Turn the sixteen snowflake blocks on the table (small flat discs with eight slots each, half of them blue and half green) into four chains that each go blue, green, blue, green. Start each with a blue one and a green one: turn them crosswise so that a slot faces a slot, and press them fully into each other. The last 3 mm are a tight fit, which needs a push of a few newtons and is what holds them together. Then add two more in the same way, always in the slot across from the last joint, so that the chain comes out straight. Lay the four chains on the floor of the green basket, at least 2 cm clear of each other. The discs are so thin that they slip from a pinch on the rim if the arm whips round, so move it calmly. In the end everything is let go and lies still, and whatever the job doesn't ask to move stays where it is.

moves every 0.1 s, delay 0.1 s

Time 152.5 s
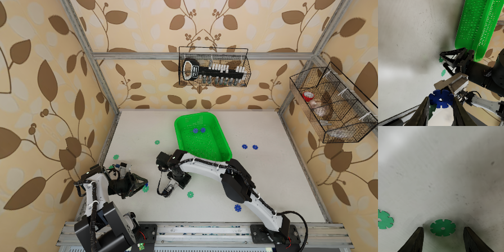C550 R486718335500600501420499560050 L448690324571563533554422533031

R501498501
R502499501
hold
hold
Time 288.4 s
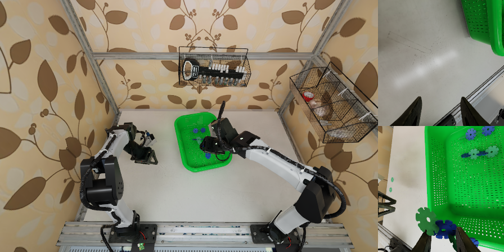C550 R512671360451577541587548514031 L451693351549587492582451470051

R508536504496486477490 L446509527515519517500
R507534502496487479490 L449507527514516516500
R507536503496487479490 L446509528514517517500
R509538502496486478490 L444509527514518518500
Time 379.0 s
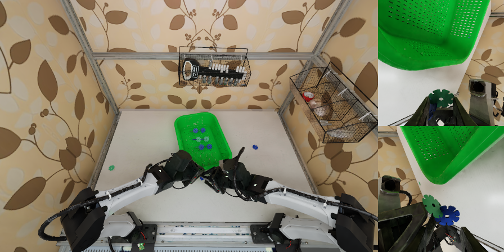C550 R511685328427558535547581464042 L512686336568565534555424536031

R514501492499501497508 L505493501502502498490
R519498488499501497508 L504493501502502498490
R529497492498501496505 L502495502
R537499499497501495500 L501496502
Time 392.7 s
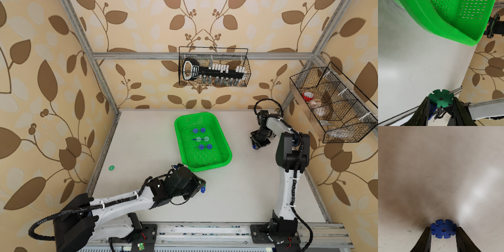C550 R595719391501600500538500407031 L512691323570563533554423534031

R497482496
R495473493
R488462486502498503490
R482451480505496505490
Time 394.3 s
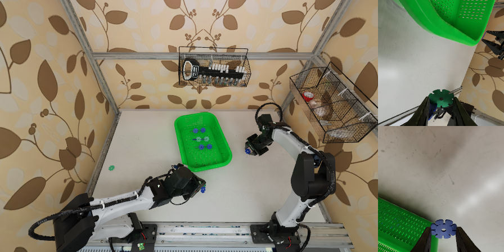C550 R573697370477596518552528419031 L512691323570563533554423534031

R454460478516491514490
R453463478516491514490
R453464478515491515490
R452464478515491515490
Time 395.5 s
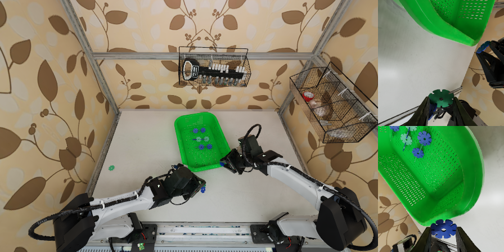C550 R534688347444576532557564449031 L512691323570563533554423534031

R456468485516494516490
R461469489514497514490
R467469492512499512490
R472470494510501510490
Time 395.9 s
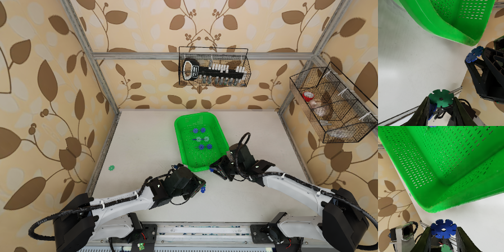C550 R521688340435568532555572459031 L512691323570563533554423534031

R479472496509502509490
R484477496507502507490
R487481496506502506490
R488483495505501506490
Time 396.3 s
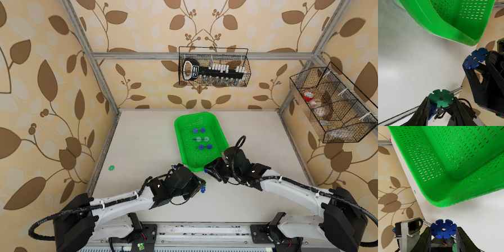C550 R515686339432565535553576462031 L512691323570563533554423534031

R489484495504501506490
R491483497504501506490
R493482496505501506490 L500498503
R495483495505500506490 L500497505
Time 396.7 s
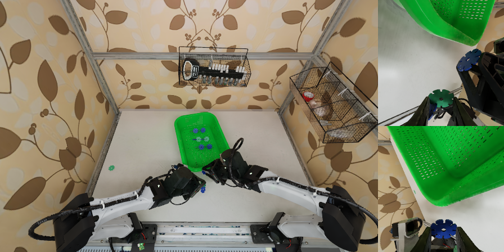C550 R513687337433565536553576461031 L512691323570563533554423534031

R495483493505500505490 L501496506
R495481493505500506490 L501495507
R495478495505500506490 L503494505
R496477497505500507490 L504493504
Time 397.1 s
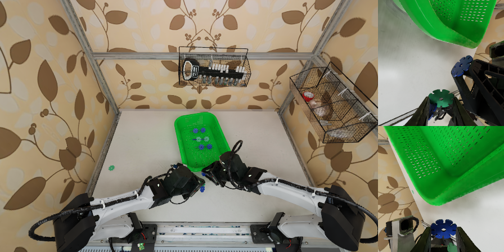C550 R513689336434566536553575461031 L511692324569564534554423534031

R496475498505500507490 L505492503
R496475498505500507490 L505492503
R496475498505500507490 L504492503
R496475498505499507490 L504492503
R496477499505499506490 L504493503
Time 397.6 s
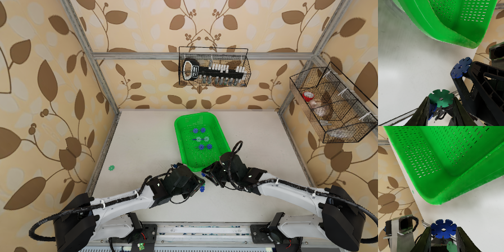C550 R513688335433565536552576461031 L512691324569564533554423534031

R497484499504499504490 L503496502
R498492499
R499497500
hold
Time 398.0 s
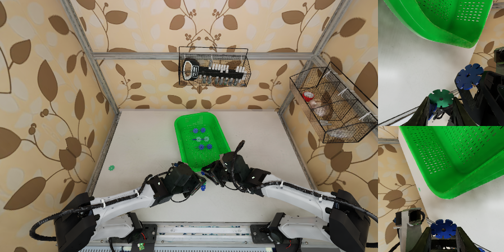C550 R512683335430560538549579465031 L513690325570563533554423533031

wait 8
R500499498501500501490
R501500496502500501490
R501501495
R501504494
R501507495
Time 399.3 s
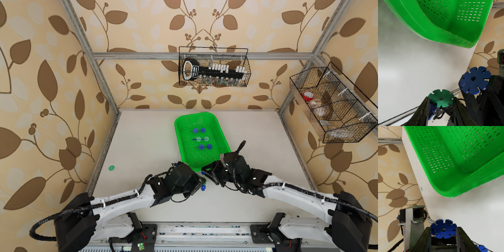C550 R512682334429558539548581466031 L513690325570563533554423533031

R502508496
R502507497
R502507497
R501506497
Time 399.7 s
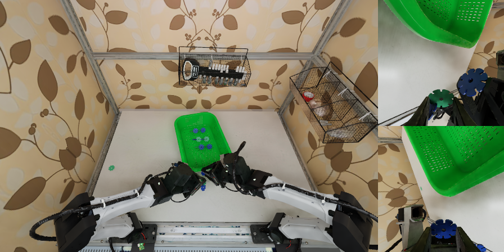C550 R512682334429558539548581467031 L513690325570563533554423533031

R501506497
R501505498
R501503499
hold
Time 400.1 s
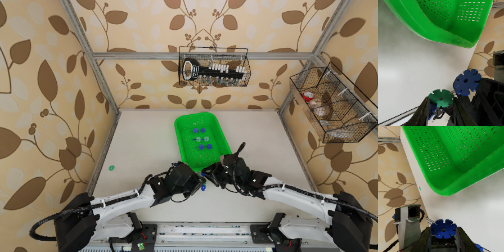C550 R512684333429559539549581466031 L513690325570563533554423533031

hold
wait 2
R500501498
R500502496500499500490
R500503495
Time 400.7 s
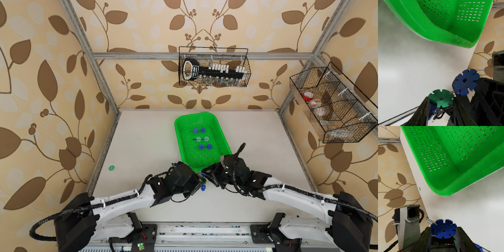C550 R512684333429559539549581466031 L513690325570563533554423533031

R500503496
R499501498
R499500499
R499500499
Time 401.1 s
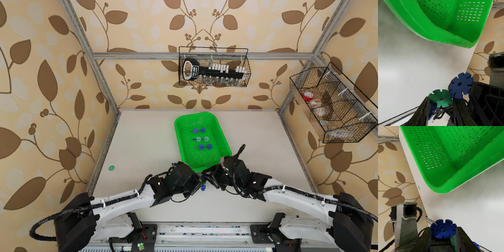C550 R512685332429559539549580466031 L513690325570563533554423533031

R499500499
R499500498
R499500498
R499500498
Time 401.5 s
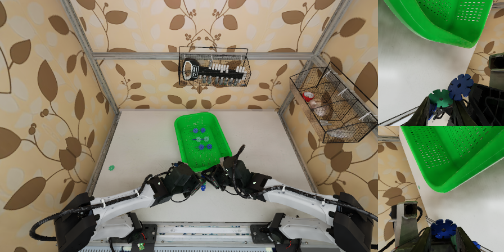C550 R512685331429559539549581467031 L513690325570563533554423533031

hold
R499500498
R499500498
R499500498
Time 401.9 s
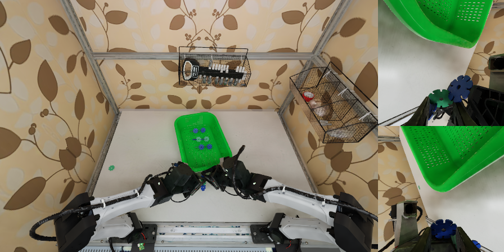C550 R512685331429559539549581467031 L513690325570563533554423533031

R499500498
R499500498
R499500498
R499500498
R499501498
hold
R500502497
R500504495
R500506494499499500490
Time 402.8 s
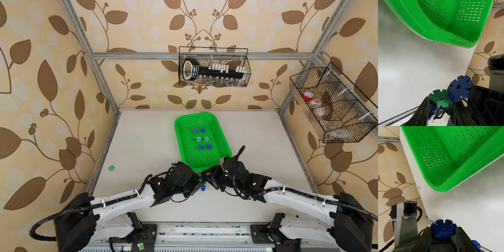C550 R512685331430559540549581467031 L513690325570563533554423533031

R500507493
R500507492
R500508491497499499490
R500507492497499499490 L500498501
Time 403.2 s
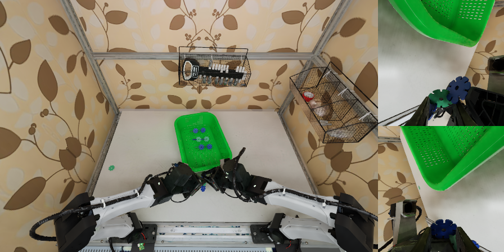C550 R512685330429558541548581467031 L513690324570564532555423534031

R500507493497498499490 L500498502
R500507494497498499490 L500498502
R500506494497498498490 L500498502
R500506494497498498490 L500498502
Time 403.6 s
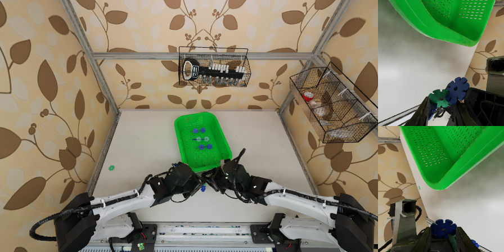C550 R512686329430558541547581466031 L513690324570564532555423534031

R500507494497498498490 L500498502
R500506494497498498490 L500499502
R500506494498498498490 L500499502
R500506494498498498490 L500499502
R500506494498498498490 L500499502
R500506495498498498490 L500499501
R500506495498498499490 L500499501
R500506495498498499490 L500498502
R500505495498498499490 L500498502
R500506495498498499490 L500499502
R500505495498498499490 L500499502
R500505495498498499490 L500499502
R500505496498498499490 L500498502
R500505496498498499490 L500498502
R500505496 L500498502
R500505496 L500498502
R500504496 L500498502
R500504497 L501498502
R500504497 L501498502
R500504497 L500497502
R500503497 L501497502
R501503497 L501497502
R501504497 L501497502
R501503497 L501497502
R500503497 L501497502
R501503497 L501497502
R501503497 L501498502
R501500500 L501498502
R501497504500499499490 L501497502
R501495506 L501497502
R500494508 L501498502
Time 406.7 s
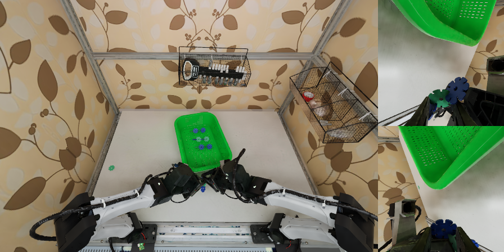C550 R512686329429559540548581466031 L513691324570564531555424534031

R500494507 L500498502
R501494507 L501498501
R501494506 L501498501500500499514
R501494506 L501498501500500500513
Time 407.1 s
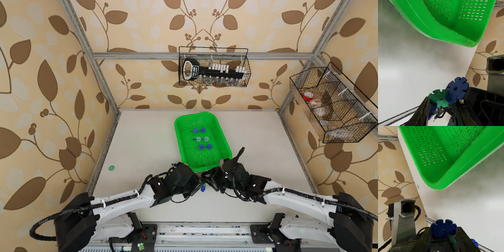C550 R512686329429559539549580466031 L512691324569564533555423534033

R501495505 L501498500500501499510
R500496503 L503496499
R500497503 L503496499
R500497503 L503496499
R500496503 L503496499
R500497503 L503496499
R500496503 L501495497
R500497503 L498493495
R500496503 L493490490500502498508
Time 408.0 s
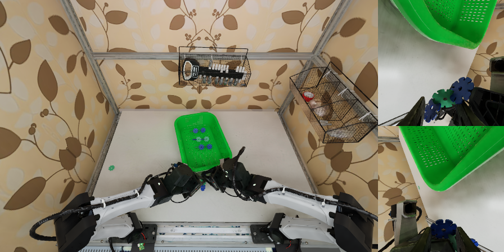C550 R512685330429559539548581466031 L512691325569565533555424534042

R500497503 L488487486499502498508
R501498503 L477490486499503499505
R503501504 L468494488498504500500
R505504505502502497490 L459503492497508505500
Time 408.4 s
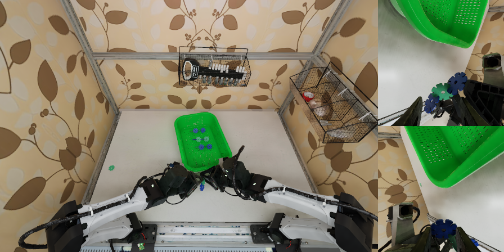C550 R511684329427558537548581467031 L507685324570561537552421532049

R505501507503503498490 L455516491495514511500
R501487517508506503490 L456539478488521520500
R499482518509507505490 L458549469483527523500
R498482515509507506490 L461545464482530522500
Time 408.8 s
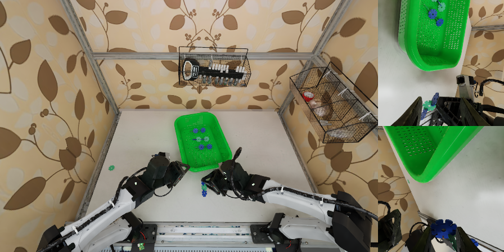C550 R512690325430565530555575464031 L492679335566557549552418524050

R497484511508506506490 L464541462481531519500
R497487506507506506490 L466540459480531518500
R496489502506506506490 L466538458479531516500
R496490501505506506490 L469534457479530513500
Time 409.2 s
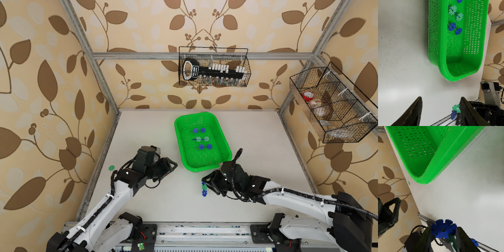C550 R513690325431565532555576465031 L477684340557570543571432517050

R497490502505506506490 L470532458478530511500
R496489503505507507490 L473529457478530509500
R496489503505507507490 L476526458478528506500
R496487507505506507490 L478523459479527504500
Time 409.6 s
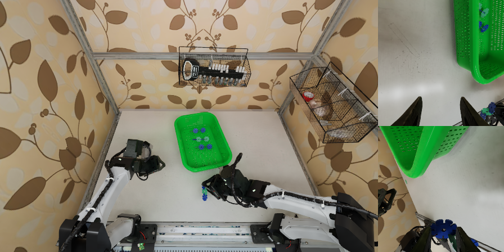C550 R513693321432566532556575464031 L461689344545582534586450507050

R496484511506506507490 L479521460479526503500
R496482513506506507490 L481519461479524503500
R496482512506506507490 L481518463480523503500
R496483512505506507490 L481518464480523502500
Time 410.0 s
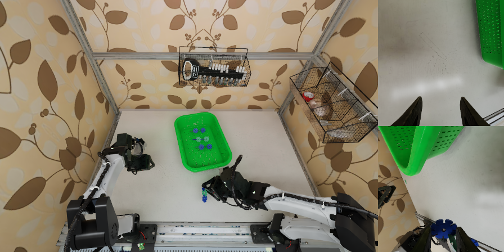C550 R513693320432566533555575464031 L447693347536589526593464493050

R496483511505505507490 L482518465479521501500
R496486510504504506490 L483518466479521501500
R497490507503503504490 L485517467479520500500
R498495504502502502490 L486516467480519499500
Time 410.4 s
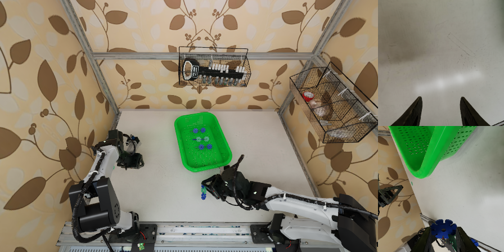C550 R512690322430561537551579465031 L432696351524595521596480480050

R499498502 L487518468480518499500
L488519469480518499500
L490519471480518498500
L490519473481518498500
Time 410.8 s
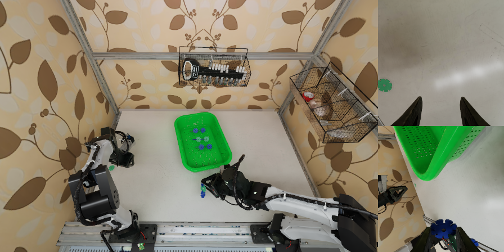C550 R512689324430560539549580465031 L418699354511598517595495468050

L489520474482518497500
L491521475482517497500
L492523477482517496500
L493525478483517496500
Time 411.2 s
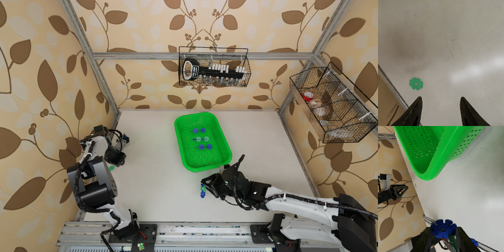C550 R512689324430560539549580465031 L404702357497599514590508457050

L493527479483517496500
L496529479483514493500
L502529480484511490500
L508528479484508487500
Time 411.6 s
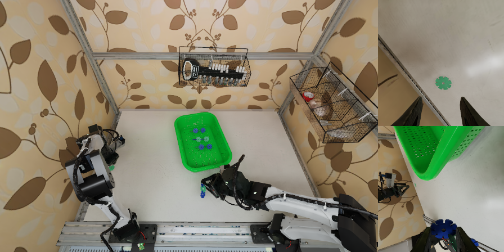C550 R512689323430560539549580465031 L391706361486598512582519447050

L515526477485507485500
L521525476485506483500
L527526474485505482500
L531527473485504481500
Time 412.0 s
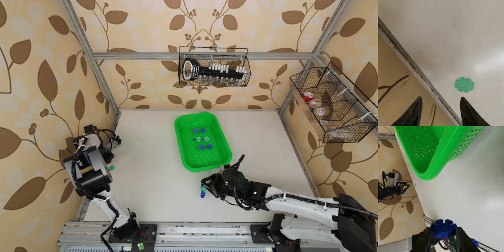C550 R512689323430560539549580465031 L383708364482598513579522443050

L534527473485503481500
L535527473485503481500
L534527473485502481500
L534527473485502480500
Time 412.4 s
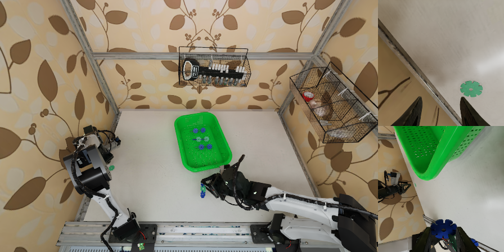C550 R512689323430560539549580465031 L381711365481597512578523442050

L535525472485502480500
L537523471485502480500
L539520470485502480500
L540520470485502480500
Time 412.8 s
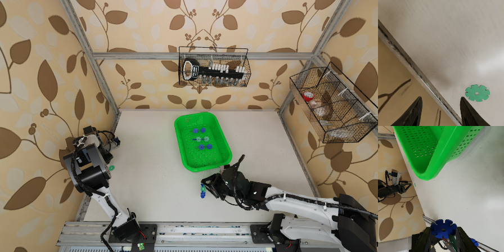C550 R512689323430560539549580465031 L380713365481597512578523442050

L540520469485502480500
L541521469485502480500
L540518469486502480500
L537513471487501482500
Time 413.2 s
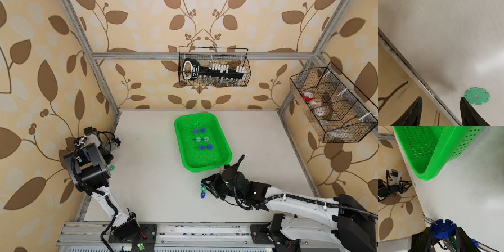C550 R512689323430560539549580465031 L381715365483598511579520442050

L533509472488501484500
L527507475489500487500
L522506477490500490500
L517504480492500493500
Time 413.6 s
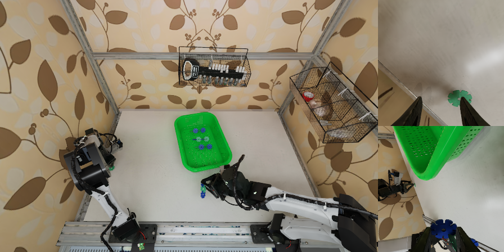C550 R512689323430560539549580465031 L385717362493600507580510440050

L512503484493500495500
L507500489495500497500
L503499494
L500499498
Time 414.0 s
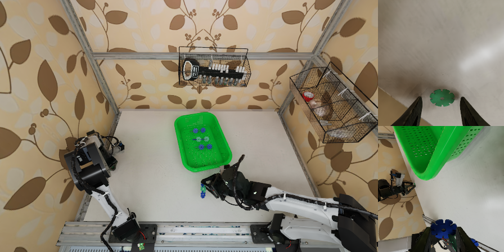C550 R512689323430560539549580465031 L389718358498600501580502440050

L499498500
L498499501
L498499502
L498499502
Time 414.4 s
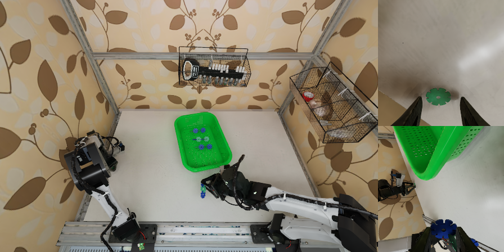C550 R512689323430560539549580465031 L390718357499600499580500440050

L498499502
L498499502
L498499502
L498499502
L498499502
L497499502
L497500502
L497502502
L497503501
L498504500
L498505499
L499506499
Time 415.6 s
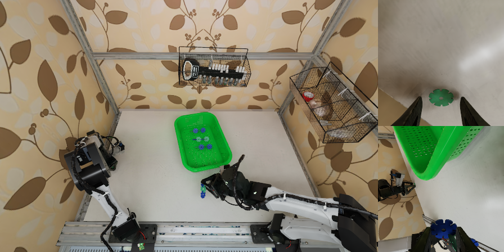C550 R512689323430560539549580465031 L389718358498600501580502440050

L500507498
L500507497
L500506496
L500505496
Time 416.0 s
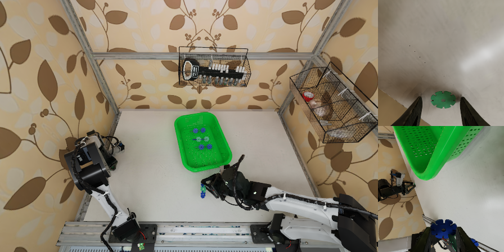C550 R512689323430560539549580465031 L389718359498600501580503440050

L501505495
L501505495
L501505495
L501505495
L501504495
L501503496
